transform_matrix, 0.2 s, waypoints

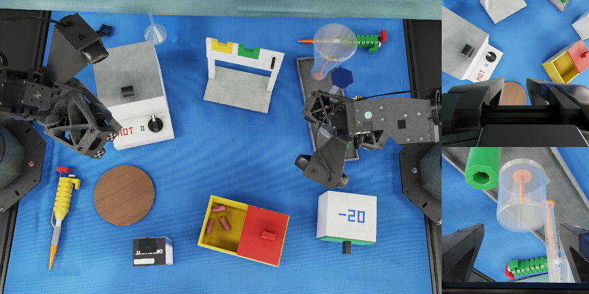R 90 -226 85, 31 -16 -94, 44 90 -1, 62. L 24 175 239, 13 -48 -87, -71 -66 26, 28. Camera -180 4 819, 27 0 -96, 3 -100 1
right matrix: -0.844 0.441 0.306 0.090 0.412 0.898 -0.156 -0.226 -0.343 -0.006 -0.939 0.085; gripper: 0.062
left matrix: 0.693 -0.708 0.134 0.024 -0.579 -0.658 -0.482 0.175 0.429 0.256 -0.866 0.239; gripper: 0.028

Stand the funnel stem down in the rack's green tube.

right matrix: -0.845 0.440 0.304 0.091 0.413 0.898 -0.152 -0.225 -0.340 -0.003 -0.940 0.086; gripper: 0.063
left matrix: 0.755 -0.618 0.217 0.064 -0.500 -0.758 -0.419 0.173 0.424 0.208 -0.881 0.219; gripper: 0.027
